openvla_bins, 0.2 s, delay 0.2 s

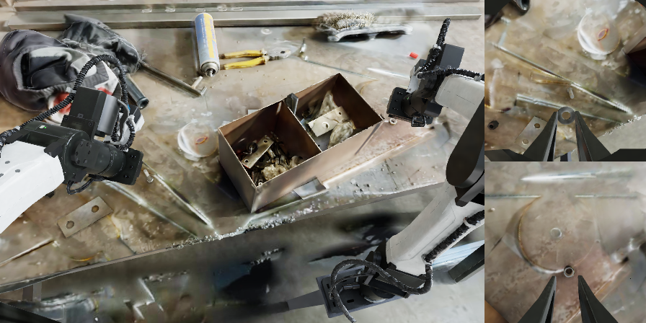R 410 -129 816, 11 3 99, 95 29 -11, 31. L -235 12 659, 7 14 99, 97 24 -10, 26. Camera 700, 4 -45 -89

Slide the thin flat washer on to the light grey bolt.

128 128 128 128 128 128 85 128 128 132 128 128 128 61
